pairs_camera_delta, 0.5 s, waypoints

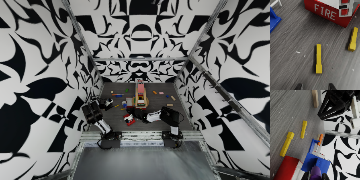R -86 224 840, -80 -19 56, -30 -69 -66, 14. L -280 188 923, 64 9 76, 52 68 -52, 30. Camera 904, 1 -62 -78

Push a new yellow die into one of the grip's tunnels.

R: position x=+0 y=+0 z=+0 rotation rx=+0.1 ry=+0.0 rz=+0.1 grip=-14 | L: position x=+5 y=+1 z=-4 rotation rx=+0.9 ry=+3.4 rz=-2.0 grip=-1
